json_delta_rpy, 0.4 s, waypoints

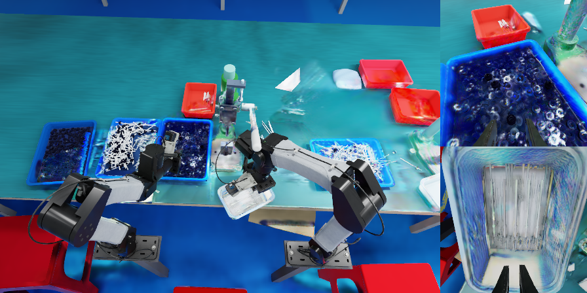R 195 -100 55, -7 7 -100, 86 50 -2, 12. L 332 178 52, 82 -30 -48, -35 -94 0, 30. Camera -165 14 904, 52 1 -85, 3 -100 1

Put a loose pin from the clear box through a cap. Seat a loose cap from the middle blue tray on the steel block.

{"right": {"position": {"x": -2.3, "y": 8.4, "z": -42.0}, "rotation": {"roll": 0.4, "pitch": -0.2, "yaw": -1.4}}, "left": {"position": {"x": 16.4, "y": -4.8, "z": -28.8}, "rotation": {"roll": -0.1, "pitch": -0.3, "yaw": 0.0}}}
